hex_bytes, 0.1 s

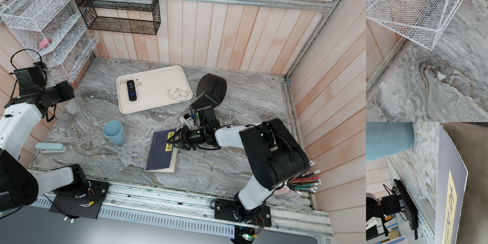R -45 682 329, -90 43 -1, 43 90 -7, 29. L -483 564 502, -23 61 76, 94 -5 32, 65. Camera 760, 0 85 53, 100 0 0

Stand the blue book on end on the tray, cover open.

8527F18377AD7A180CC557FA800800800800800530
